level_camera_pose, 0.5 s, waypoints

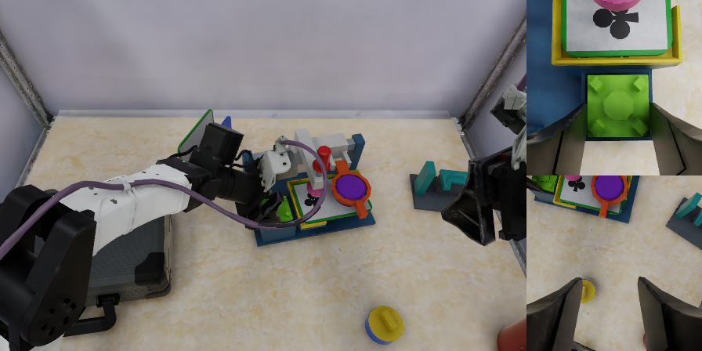R 274 399 264, -33 63 71, 90 -1 43, 51. L 33 634 402, 80 58 17, 22 -2 -98, 56. Camera 719, 1 79 61, 100 -2 0
R569600316467563571590499543051 L508659350580558517522498402056

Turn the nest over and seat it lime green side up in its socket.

R569600316467563571590498543050 L508657350580558517523497403078
